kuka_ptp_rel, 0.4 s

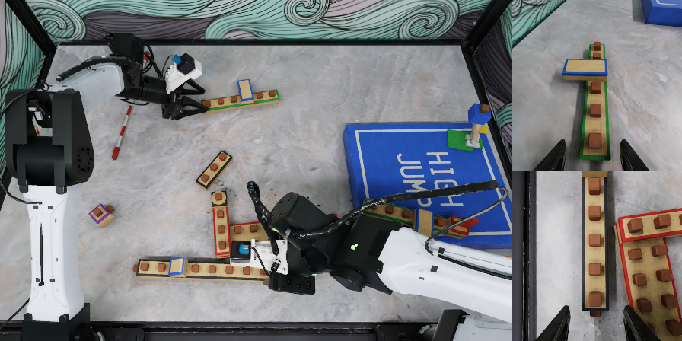R joints 58 83 41 -22 -15 -26, 131 -16 65, 2 50 -87, 100 -4 0, 51. L joints -2 147 114 -36 56 65, 533 140 35, 16 -85 -51, -98 -19 1, 51. Camera -3 7 717, 45 0 -89, 0 -100 0

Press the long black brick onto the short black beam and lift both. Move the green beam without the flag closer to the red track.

R: PTP_REL {A1 0.39, A2 1.49, A3 -0.19, A4 1.71, A5 0.11, A6 0.44}
R: GRIP(51.3)
L: PTP_REL {A1 -0.68, A2 0.19, A3 -0.46, A4 1.54, A5 -0.31, A6 -1.19}
L: GRIP(51.7)
